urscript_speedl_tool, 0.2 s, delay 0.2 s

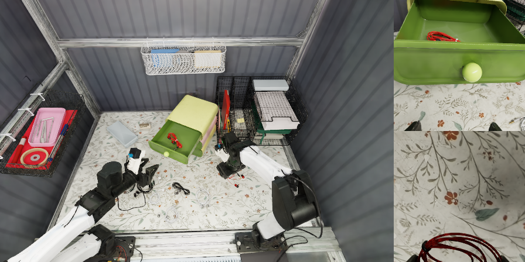R 141 798 399, -9 99 14, 85 1 52, 65. L -191 677 373, 55 35 76, 83 -10 -55, 54. Camera 877, 0 78 63, 100 0 0

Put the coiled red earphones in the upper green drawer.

speedl(in_tool([0.000, 0.002, 0.003, 0.00, 0.00, 0.00]), a=5) # right
rq_move(91) # right
speedl(in_tool([0.000, 0.000, 0.000, 0.00, 0.00, 0.00]), a=5) # left
rq_move(102) # left
